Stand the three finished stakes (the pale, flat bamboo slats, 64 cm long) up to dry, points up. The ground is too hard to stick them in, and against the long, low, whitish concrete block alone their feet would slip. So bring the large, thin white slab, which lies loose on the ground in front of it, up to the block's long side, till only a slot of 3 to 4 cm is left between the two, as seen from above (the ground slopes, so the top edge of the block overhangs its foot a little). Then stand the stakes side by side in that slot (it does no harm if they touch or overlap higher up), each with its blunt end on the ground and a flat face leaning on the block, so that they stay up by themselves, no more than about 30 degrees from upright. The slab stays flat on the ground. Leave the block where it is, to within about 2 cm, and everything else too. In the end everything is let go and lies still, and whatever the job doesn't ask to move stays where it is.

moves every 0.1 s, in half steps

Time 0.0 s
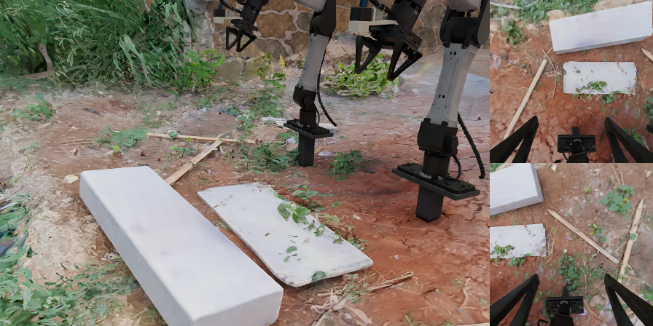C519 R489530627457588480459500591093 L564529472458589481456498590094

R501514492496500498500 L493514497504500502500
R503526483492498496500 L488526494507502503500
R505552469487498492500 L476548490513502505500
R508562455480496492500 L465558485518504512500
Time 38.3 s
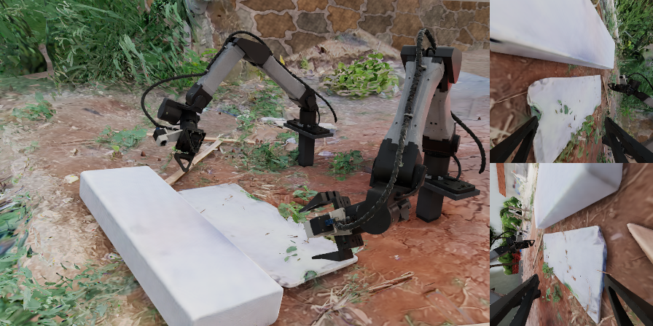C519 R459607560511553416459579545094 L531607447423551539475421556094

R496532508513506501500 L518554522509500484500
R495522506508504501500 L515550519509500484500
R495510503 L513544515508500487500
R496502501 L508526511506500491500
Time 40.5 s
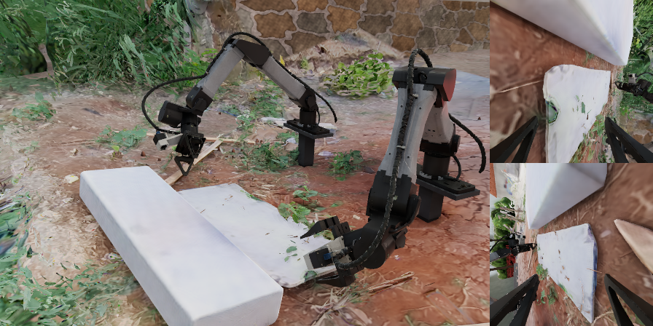C519 R458611562509557419459577550094 L534624450428555542468420551094

L486530490496498505500
L485518493
L484508499
L479502512
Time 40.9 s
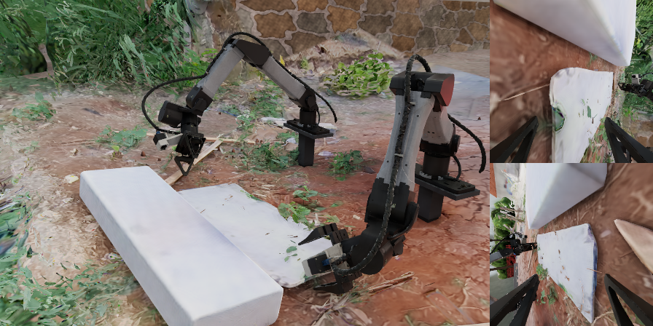C519 R458611562509557419459577550094 L532627449427555541470421553094

L477502523
L476498529
L476492524
L480478509
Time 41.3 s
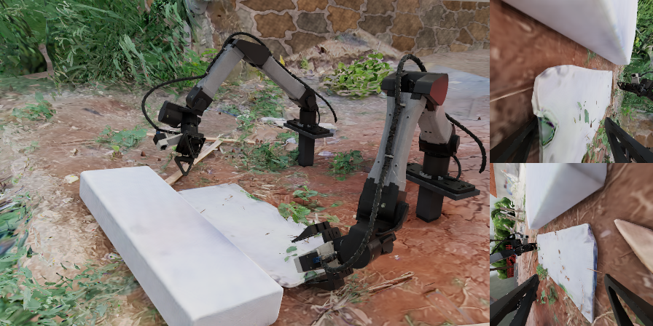C519 R458611562509557419459577550094 L529628454427554542471420552094

L485472503
L488466496
L489458491496496501500
L484460484494496502500
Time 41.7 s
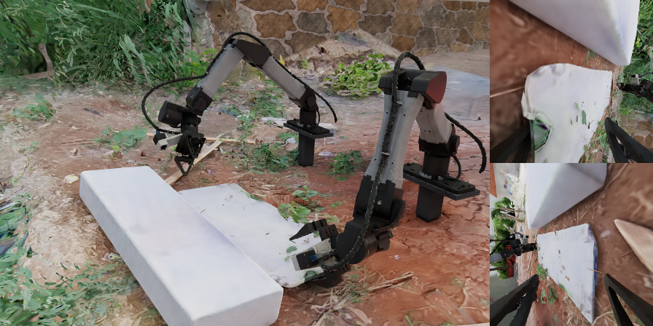C519 R458611562509557419459577550094 L529628455428555542469420551094

L480460482495496503500
L479458481496496505500
L478458479496498505500
L478458479495498506500
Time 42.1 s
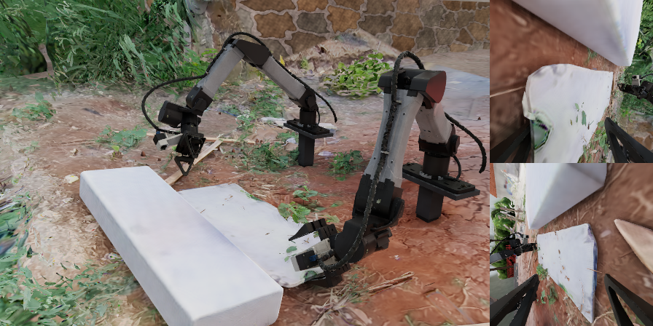C519 R458611562509557419459577550094 L528628455429556542467420550094

L478458479493498507500
L479458481494498509500
L479458481494498509500
L479458481494498509500
L479458481494498509500
